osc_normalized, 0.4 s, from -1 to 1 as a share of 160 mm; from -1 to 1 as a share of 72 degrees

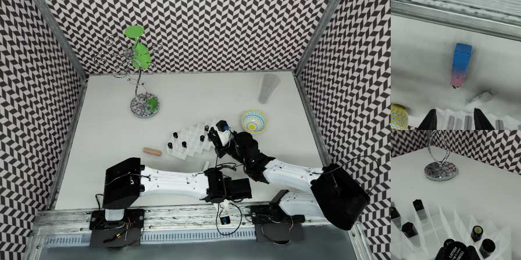R 282 -65 146, 73 61 -31, 65 -76 2, 19. L 89 -81 84, 36 -15 -92, -13 97 -21, 36. Camera -155 16 933, 50 -2 -86, -3 -100 0

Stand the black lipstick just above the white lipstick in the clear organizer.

[0.002, 0.000, -0.004, 0.003, 0.001, -0.001, 0.84, -0.039, -0.040, -0.093, 0.027, 0.003, -0.027, 0.21]
